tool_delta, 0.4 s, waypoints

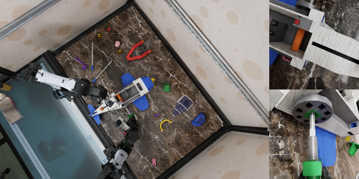R -15 1289 5, 11 50 86, 61 -72 34, 19. L -181 1206 136, 38 92 -10, -60 17 -78, 4. Camera 1346, 0 99 15, 100 0 0

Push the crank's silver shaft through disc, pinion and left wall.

R500500500500500500481 L513506527505523486499
